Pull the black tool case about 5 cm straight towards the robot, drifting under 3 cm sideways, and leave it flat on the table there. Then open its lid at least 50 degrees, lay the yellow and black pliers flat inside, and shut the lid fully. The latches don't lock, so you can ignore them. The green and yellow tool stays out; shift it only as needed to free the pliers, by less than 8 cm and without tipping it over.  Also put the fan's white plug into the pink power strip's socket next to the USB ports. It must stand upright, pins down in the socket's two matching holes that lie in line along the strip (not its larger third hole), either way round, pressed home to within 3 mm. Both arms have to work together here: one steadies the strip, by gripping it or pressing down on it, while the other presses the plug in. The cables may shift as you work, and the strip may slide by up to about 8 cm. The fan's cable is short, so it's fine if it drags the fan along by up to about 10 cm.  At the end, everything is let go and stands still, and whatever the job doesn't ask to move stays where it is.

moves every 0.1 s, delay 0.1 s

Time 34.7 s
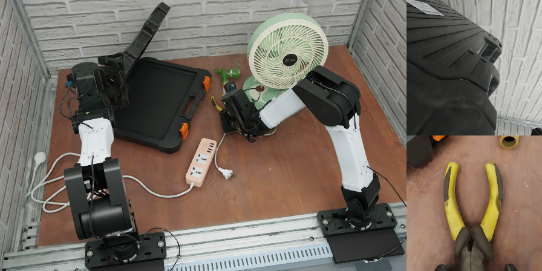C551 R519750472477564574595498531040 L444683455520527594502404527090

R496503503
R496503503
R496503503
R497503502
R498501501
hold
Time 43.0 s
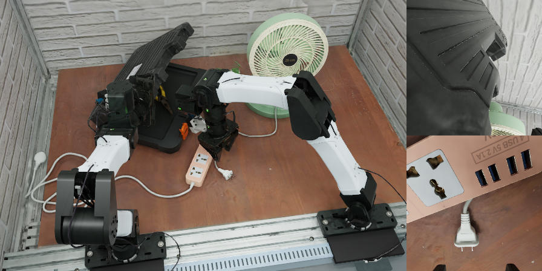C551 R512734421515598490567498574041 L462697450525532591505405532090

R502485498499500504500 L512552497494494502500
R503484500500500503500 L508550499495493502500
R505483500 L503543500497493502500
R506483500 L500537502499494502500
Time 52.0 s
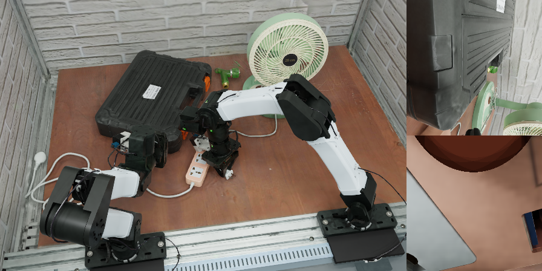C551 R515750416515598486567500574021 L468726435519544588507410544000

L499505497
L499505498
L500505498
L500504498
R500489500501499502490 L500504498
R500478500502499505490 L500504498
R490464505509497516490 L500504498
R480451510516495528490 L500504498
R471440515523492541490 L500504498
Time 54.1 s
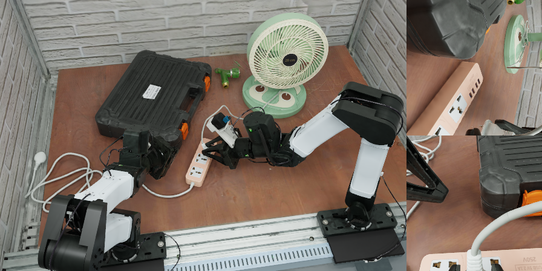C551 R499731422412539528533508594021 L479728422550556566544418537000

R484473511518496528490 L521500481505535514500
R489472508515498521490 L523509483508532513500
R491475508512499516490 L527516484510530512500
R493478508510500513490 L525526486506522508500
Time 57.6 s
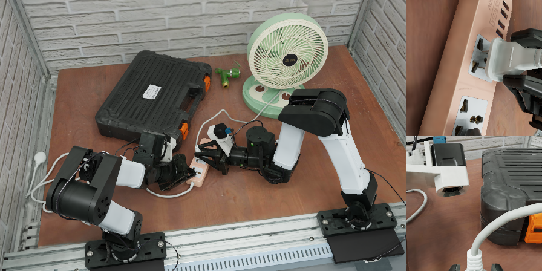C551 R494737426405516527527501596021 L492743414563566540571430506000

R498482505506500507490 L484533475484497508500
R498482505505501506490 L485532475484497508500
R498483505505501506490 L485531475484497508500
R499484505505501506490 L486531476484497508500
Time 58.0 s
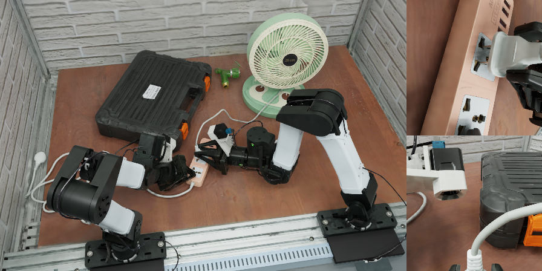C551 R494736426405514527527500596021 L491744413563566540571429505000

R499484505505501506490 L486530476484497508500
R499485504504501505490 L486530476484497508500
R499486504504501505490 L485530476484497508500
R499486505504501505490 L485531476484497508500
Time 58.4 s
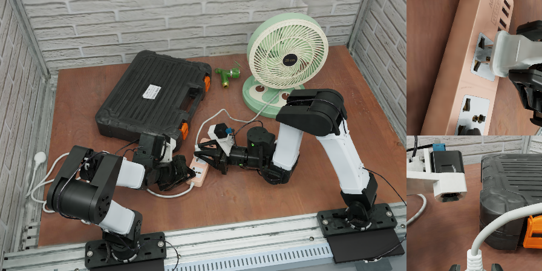C551 R494736426405513527527500596021 L491744413563566540571429505000

R499486504504501505490 L486530476484497508500
R499486504504501505490 L486530476484497508500
R499486504504501505490 L486530476484497508500
R499486504504501505490 L485531476484497508500
R499486505504501505490 L485530476484497508500
R499488504504501504490 L486530476484497508500
R499491504503501503490 L486531476484497508500
R500494503 L486531476484497508500
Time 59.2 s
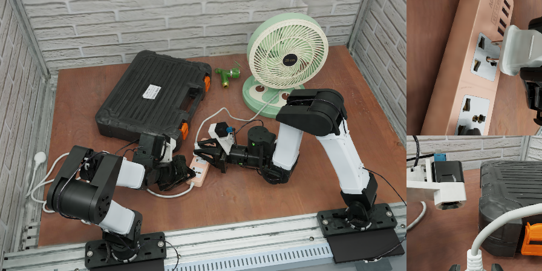C551 R493734426404510527527499596021 L491744413563566540571429505000

R500495503 L485530476484497508500
R500495503 L485531476484497508500
R500496503 L486531476484497508500
R500496503 L486530476484497508500
R500496503 L486530476484497508500
R500496503 L485531476484497508500
R500496503 L485531476484497508500
R500496503 L486530476484497508500
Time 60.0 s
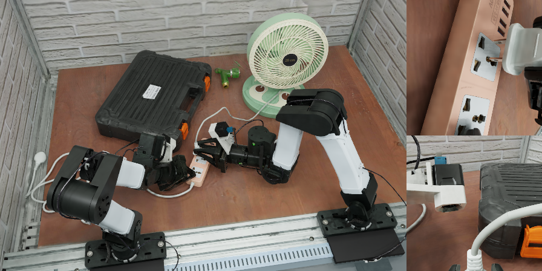C551 R493734426404509527527498596021 L491744413563566540571429505000

R500497502 L486530476484497508500
R500498501 L486531476484497508500
L485531476484497508500
L485530476484497508500
R501501500499500500490 L485530476484497508500
R501503500497500499490 L486531476484497508500
R502505499495500499490 L486530476484497508500
R502507499494500499490 L486531476484497508500
R502509499493500498490 L485530476484497508500
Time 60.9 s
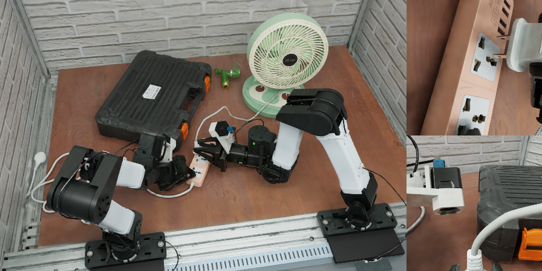C551 R493733427404509528527498596021 L491744413563566540571429505000

R503511499492500498490 L485530476484497508500
R503511499493500497490 L486530476484497508500
R503511498494499497490 L486530476484497508500
R502510498495499497490 L486530476484497508500
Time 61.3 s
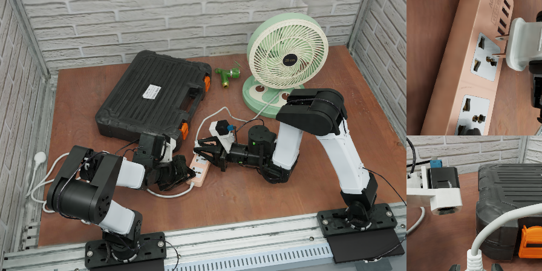C551 R493733427404509528528501596021 L491744413563566540571429505000

R502509497495499498490 L485530476484497508500
R502509497496499498490 L485531476484497508500
R502509497496499498490 L485531476484497508500
R502508497496499498490 L486530476484497508500
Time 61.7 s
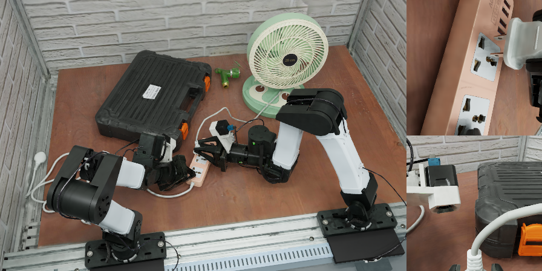C551 R494734427404510528528502596021 L491744413563566540571429505000

R502507497496499498490 L486530476484497508500
R502507497496499498490 L486530476484497508500
R502506497496499498490 L485530476484497508500
R501507497496499498490 L485530476484497508500
R502507497496499498490 L486530476484497508500
R502506497497499498490 L486531476484497508500
R502507497497499498490 L486530476484497508500
R502507497497499498490 L485530476484497508500
R502507497497499498490 L485531476484497508500
R502507497497499498490 L486530476484497508500
R502507497497499498490 L486531476484497508500
R502506497497499498490 L486530476484497508500
R502506497497499498490 L485530476484497508500
R502506497497499498490 L485531476484497508500
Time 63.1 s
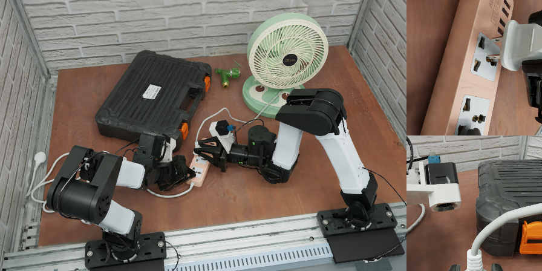C551 R494734427404510527528503596021 L491744413563566540571429505000

R502505498 L486530476484497508500
R502504498 L486530476484497508500
R502503499 L486530476484497508500
R502503499 L485530476484497508500
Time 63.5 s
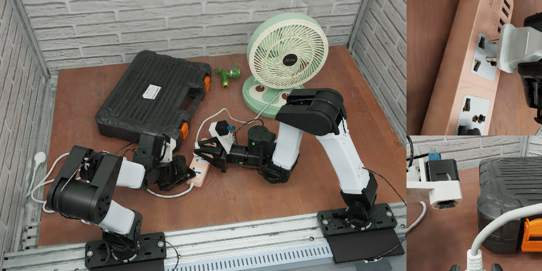C551 R494735427404511527527504596021 L491744413563566540571429505000

R502503499 L485531476484497508500
R501502498 L486530476484497508500
R501502498 L486531476484497508500
R502505497 L486530476484497508500
R503507496 L485531476484497508500
R504513496498500498490 L485531476484497508500
R504517496498500497490 L486530476484497508500
R506527496496500493490 L486530476484497508500
R509540494493500488490 L486531476484497508500
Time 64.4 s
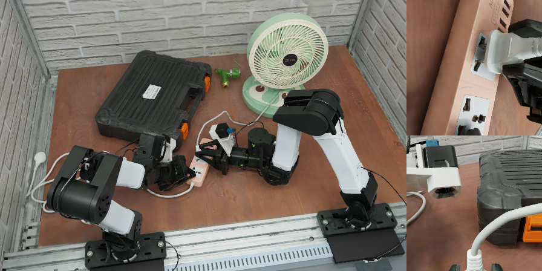C551 R494738427404512527527505596021 L491744413563566540571429505000

R512549493491502484490 L485531476484497508500
R514556491490503480490 L485531476484497508500
R516560491489505478490 L485530476484497508500
R518564491489507476490 L485531476484497508500
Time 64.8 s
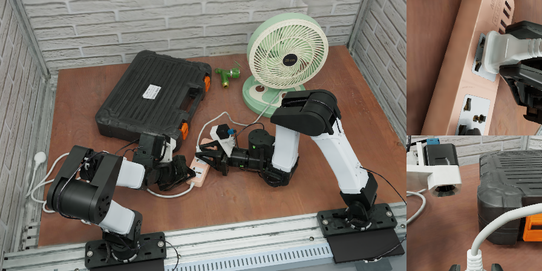C551 R494738426404512527528504596021 L491744413563566540571429505000

R519565491489508476490 L486530476484497508500
R519565492489508476490 L486530476484497508500
R519565492489508476490 L485531476484497508500
R519566492489509476490 L485530476484497508500
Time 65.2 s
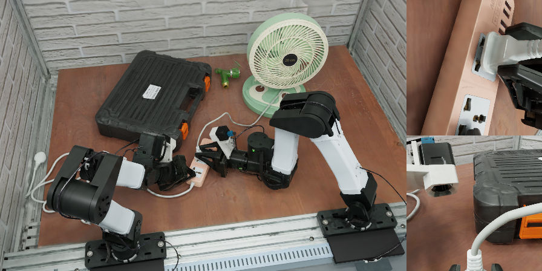C551 R494738426406512533533503594021 L491744413563566540571429505000

R524576490486505472490 L486530476484497508500
R529587487484502468490 L486530476484497508500
R537601482480498463490 L485530476484497508500
R544615477476495458490 L485530476484497508500
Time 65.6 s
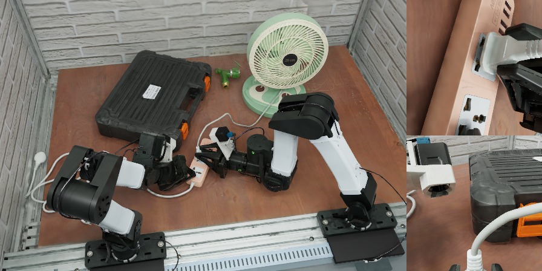C551 R494738426407512536536504593021 L491744413563566540571429505000

R551626472473495453490 L485531476484497508500
R560639467470495448490 L486530476484497508500
R560638468471498448490 L486530476484497508500
R559636468472500448490 L485531476484497508500
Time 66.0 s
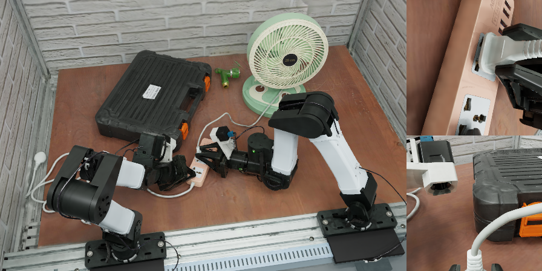C551 R495739426406512532533504594021 L492744413563566540570429505000

R539599479480500462490 L485531476484497508500
R519561489488500476490 L485531476484497508500
R510535494492500486490 L485531476484497508500
R502511498497500494490 L485531476484497508500
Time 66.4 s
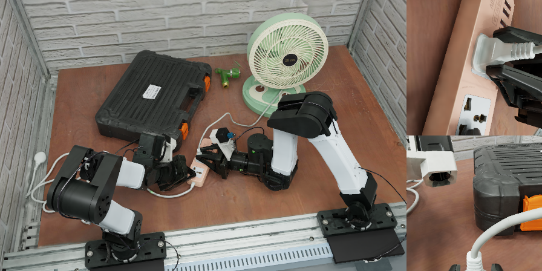C551 R495741426406513531532504595021 L492743413564566540570429504000

R503514497497500494490 L485531476484497508500
R504515497496500493490 L485531476484497508500
R504516497496500493490 L485531476484497508500
R504516498496500493490 L485531476484497508500
R504516497496500493490 L485531476484497508500
R504516497496500493490 L485531476484497508500
R504516497496500493490 L485531476484497508500
R504516497496500493490 L485531476484497508500
R504516497496500493490 L485531476484497508500
R504516497496500493490 L485531476484497508500
R504516498496500493490 L485531476484497508500
R504515498497500494490 L485531476484497508500
R504514498497500494490 L485531476483497508500
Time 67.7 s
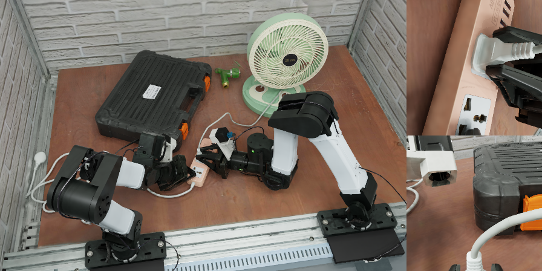C551 R495741426406514531532504595021 L492743413564566540570429504000

R504514497497500495490 L485531476483497508500
R504514497497500495490 L485531476483497508500
R504514498497500495490 L485531476483497508500
R504514498497501495490 L485531476484497508500
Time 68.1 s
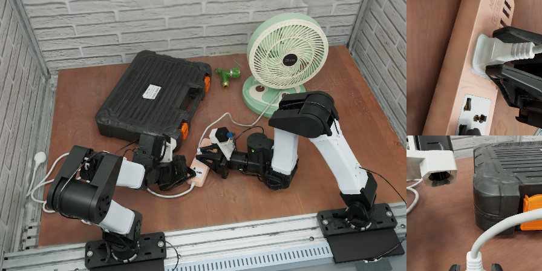C551 R495741426406515531532504595021 L492743413564566540570429504000

R504514498497500495490 L485531476483497508500
R504514498497501495490 L485531476483497508500
R505514499497501495490 L485531476483497508500
R504514498497501495490 L485531476484497508500
R505514499497501495490 L485531476483497508500
R505514499497501495490 L485531476483497508500
R504514499497501495490 L485531476483497508500
R504514499497501495490 L485531476484497508500
R502507499499500497528 L485531476484497508500
R500499500500500500528 L485531476483497508500
R500497500500500500523 L485531476484497508500
R500496502 L485530476484497508500
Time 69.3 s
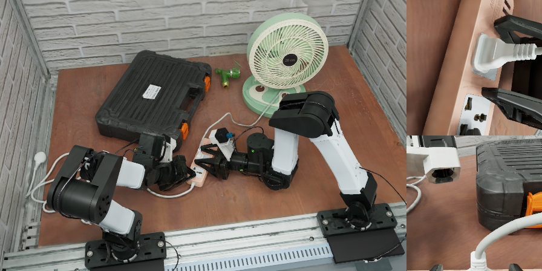C551 R495741425406516530531504595046 L492744413564566540570429504000

R513491498501501498500 L493513488492498504500
R526486493503500496500 L500495500500500500500
R537475489503500495500 L495485491494500501500
R538461491505500496500 L490476482488500502500
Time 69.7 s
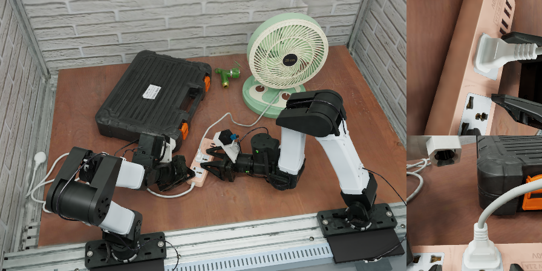C551 R499743423407522530532505595047 L491743413563566541571430505000

R537447490505499497500 L475464500490502508500
R538444489504498497500 L461461518492503513500
R525464492503498497500 L449467533493505519500
R512489495501498496500 L446471535495508522500
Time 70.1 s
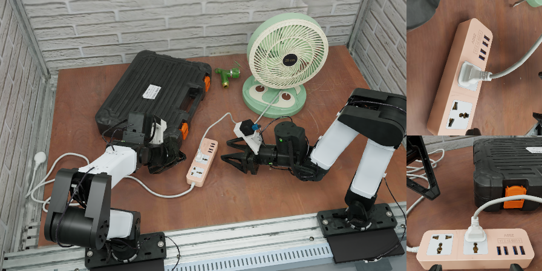C551 R515726419409526532533501594047 L483728421556570543576435506000

R501509497499498494500 L444478537497510522500
R499507499500498497500 L441481541500510523500
R496491501504498503500 L437492545499509522500
R494485502505498505500 L435500547499509521500
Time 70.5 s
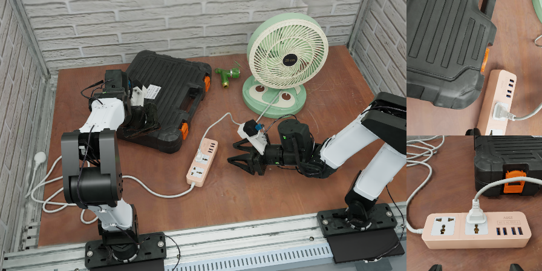C551 R518729418411535530533503594047 L467719437544579544587451502000

R494484503505499506500 L433507550499508520500
R494483504505499506500 L432510550498507520500
R493482504506499506500 L432510550498507520500
R493482504506499506500 L432509551498507519500
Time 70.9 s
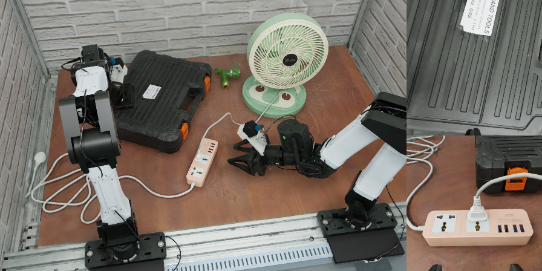C551 R519730417411536529532503595047 L444719459527586544596473494000

R493481504506499507500 L432509552499506519500
R493480504506499507500 L431510552499505519500
R493480504506499507500 L442517547499504516500
R493480504506499507500 L452524543500504514500
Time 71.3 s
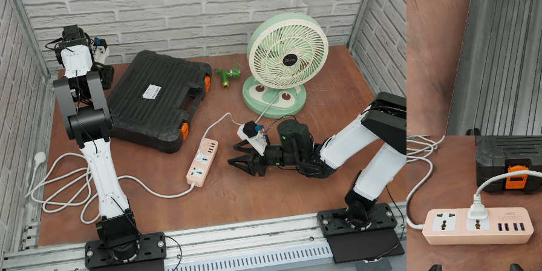C551 R519730417412537529532503595047 L423719480511587548599494488000

R493480505506499507500 L473536529499503508500
R493480504506499508500 L487543522498502504500
R493480505506499508500 L498549514497500500500
R493480504506499507500 L503554511496499499500
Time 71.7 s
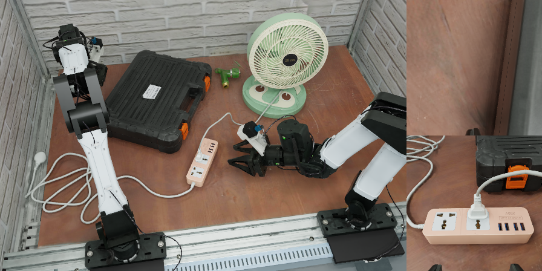C551 R519730417412537529532503595047 L415729491505588548599503485000

R493481504506500507500 L503541506497499499500
R493482504505500507500 L504529502497499498500
R494482504505500507500 L501515501
R494482505505500507500 L499510501
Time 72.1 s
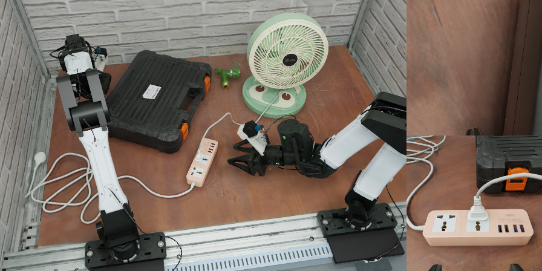C551 R519730417411536529532503595047 L416738492505588547599503484000

R494482505505500507500 L499510499498498498500
R493482504505500506500 L500511498497498498500
R493482504505500507500 L500511498497498498500
R493482504505500507500 L500511498497498498500
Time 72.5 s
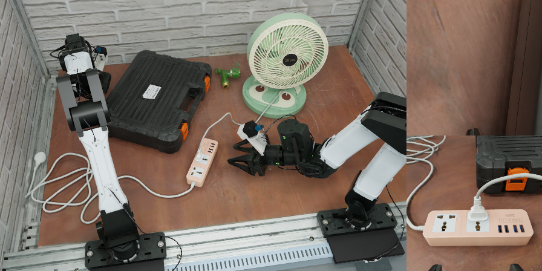C551 R519730417411536529532503595047 L416738493504588548599504484000

R494482505505500506500 L500511498497498498500
R494482505505500506500 L500511498497498498500
R494482505505500506500 L500511498497498498500
R493482504505500506500 L500511498497498498500
R493482504505500506500 L500509498497499498500
R494483504505500506500 L500503499
R494483505505500506500 L500498499
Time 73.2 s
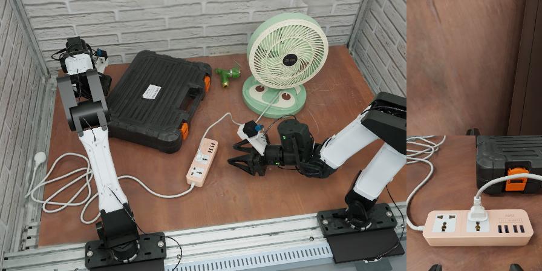C551 R519730417411536529532503595047 L416742493505589545599502485000

R494483505505500506500 L499495500
R494483504505500506500 L499495500
R494483504505500506500 L499495500
R494483504505500506500 L500495500
R494484504505500506500 L499495500
R494484504505500506500 L500495500
R495486504504500505500 L499496500
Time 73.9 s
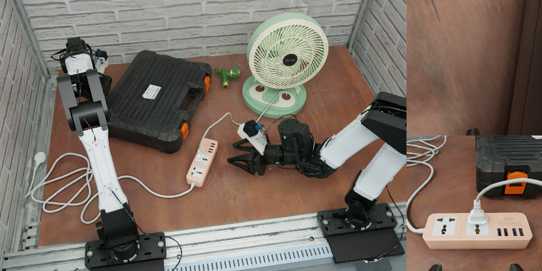C551 R518729418411534529532502595047 L416742493505589545599502485000

R496489503503500504500 L500496499
R496490503503500504500 L500497499
R496490502503500504500 L500497499
R496490503503500503500 L500497499
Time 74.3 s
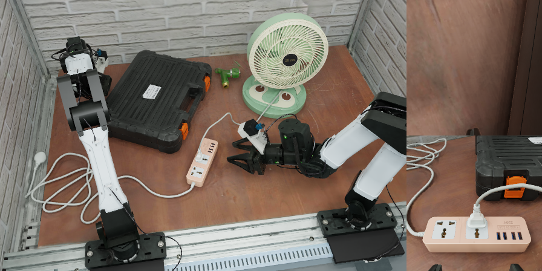C551 R518728418410533529532501595047 L416742493505589545599502485000

R496492502502500503500 L500497499
R497492503502500503500 L500497499
R496492502502500503500 L500497499
R496492502502500503500 L499497500
R496492502502500503500 L500497500
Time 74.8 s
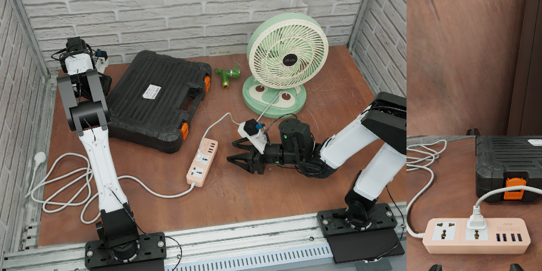C551 R518728418410532530532501595047 L416742492505589545599502485000

R497492503502500503500 L500496501
R497492503502500503500 L500497501
R497493502502500502500 L499497501
R497493502 L499497501
R497493502 L500497501
R497493502 L506497499
R497494502 L512497497
R497494502 L520498494500501499500
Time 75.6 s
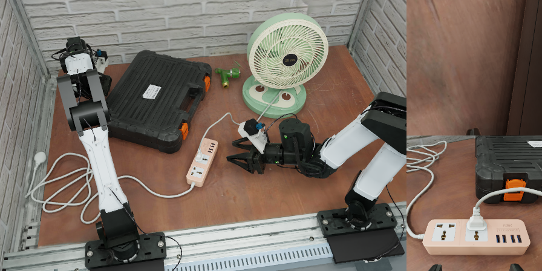C551 R518727418410532530532501595047 L416742492505590544599501486000

R497494502 L526497493500502498500
R497494502 L531491493501503496500
R497494502 L543494489498506493500
R497494502 L551496485496507491500
